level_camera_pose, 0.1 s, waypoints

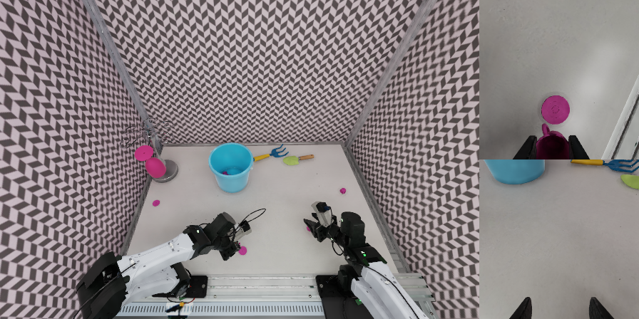R 276 785 329, -48 52 71, 83 3 55, 46. L -28 817 232, 50 85 13, 48 -15 -86, 25. Camera 887, -2 77 64, 100 2 0
R569696332452552571583503555046 L493704308550585513548485414025

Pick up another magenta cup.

R571701327445555563578506562048 L491705308547585524553495415018
